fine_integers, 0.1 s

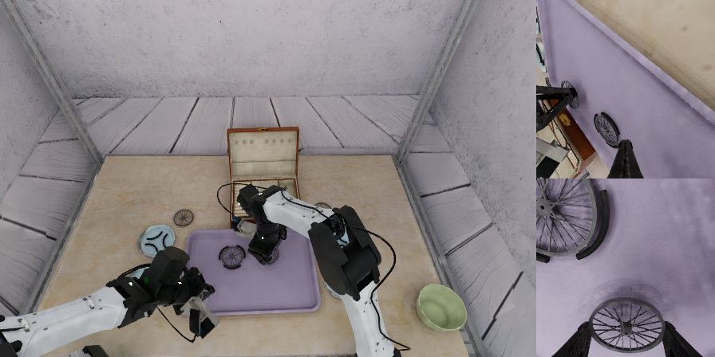R 325 -65 34, -1 -1 -100, 87 -50 0, 64. L 204 86 63, 33 -56 -76, -38 66 -65, 0. Camera -120 -51 869, 66 -2 -75, -1 -100 1
32465,-6456,3378,27132,15660,-204,6376,20381,8605,6293,-7179,26912,-9963,0

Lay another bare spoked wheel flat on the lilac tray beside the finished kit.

32597,-6453,3102,27140,15651,-153,5754,20382,8603,6306,-7148,26911,-9964,0
